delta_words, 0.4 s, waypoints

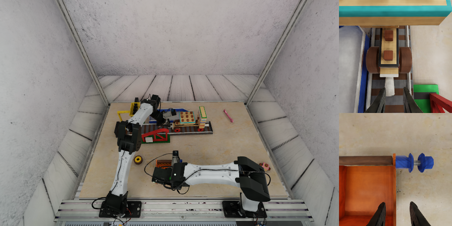R 23 791 279, 1 86 50, 100 -1 0, 33. L -11 806 601, 62 79 -1, 3 -3 -100, 25. Camera 880, -1 75 66, 100 1 0

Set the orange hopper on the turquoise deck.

R left 4 down 18 away 7 tipleft 1 open 1 L up 7 away 7 tipaway 1 ccw 1 tipright 1 open 1
